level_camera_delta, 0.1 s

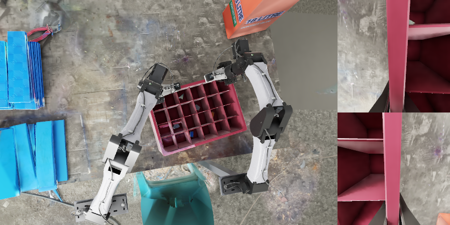R 359 958 244, -24 97 -5, -29 -2 96, 13. L 66 960 158, 19 98 8, 27 2 -96, 13. Camera 1053, 13 99 8, 99 -13 0

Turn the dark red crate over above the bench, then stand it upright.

R495421500506502503487 L498418515512501497487
